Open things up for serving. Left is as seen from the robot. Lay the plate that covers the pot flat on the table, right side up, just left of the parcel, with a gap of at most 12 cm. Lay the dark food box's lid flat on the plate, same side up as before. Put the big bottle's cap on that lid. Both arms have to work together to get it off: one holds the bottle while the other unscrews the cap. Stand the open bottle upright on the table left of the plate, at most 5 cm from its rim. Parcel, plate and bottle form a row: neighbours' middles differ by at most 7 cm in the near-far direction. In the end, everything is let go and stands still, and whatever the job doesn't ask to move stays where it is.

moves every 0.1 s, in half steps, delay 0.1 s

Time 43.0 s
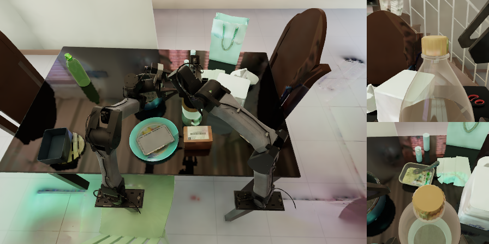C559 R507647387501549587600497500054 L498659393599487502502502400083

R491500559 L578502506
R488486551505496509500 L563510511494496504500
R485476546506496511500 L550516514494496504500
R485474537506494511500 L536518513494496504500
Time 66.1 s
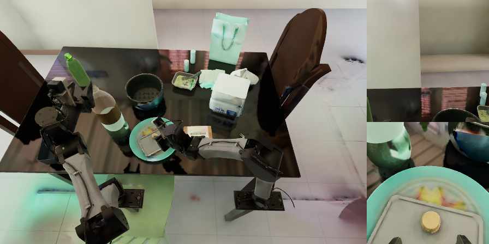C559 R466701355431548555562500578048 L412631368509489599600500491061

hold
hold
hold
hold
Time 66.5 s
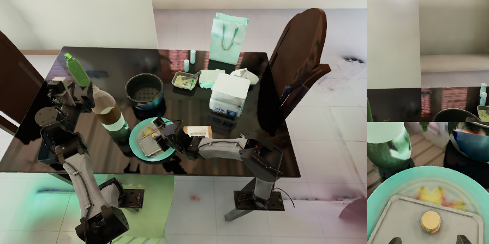C559 R466701355431548555562500578048 L412631368509489599600500491061

hold
hold
hold
hold
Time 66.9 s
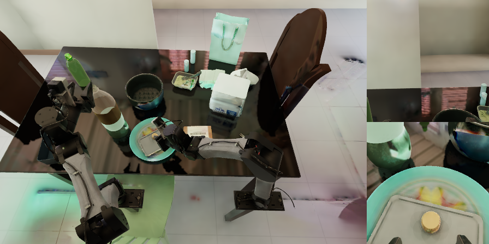C559 R466701355431548555562500578048 L412630368509488599600500491061

hold
hold
hold
hold
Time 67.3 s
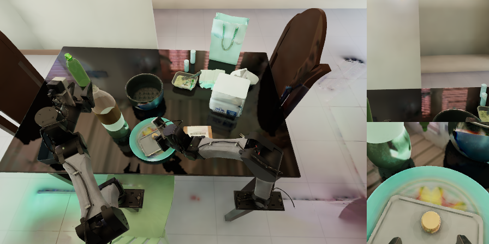C559 R466701355431548555562500578048 L412630368509488599600500491061

done
